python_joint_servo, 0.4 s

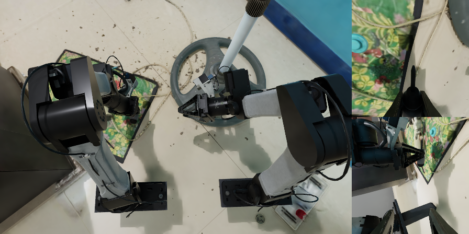R joints 11 108 34 7 -65 26, 252 18 210, -1 92 -39, 0 -39 -92, 47. L joints 13 121 52 -24 19 24, 296 196 99, 3 -32 -95, -20 -93 31, 25. Camera 60 64 859, 26 -3 -96, -4 -100 2
right.servo_j([0.190, 1.888, 0.599, 0.130, -1.138, 0.452])
right.gripper.move(0.047)
left.servo_j([0.229, 2.105, 0.914, -0.421, 0.328, 0.427])
left.gripper.move(0.025)

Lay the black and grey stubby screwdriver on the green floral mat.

right.gripper.move(0.048)
left.servo_j([0.213, 2.220, 0.860, -0.234, 0.045, 0.380])
left.gripper.move(0.013)
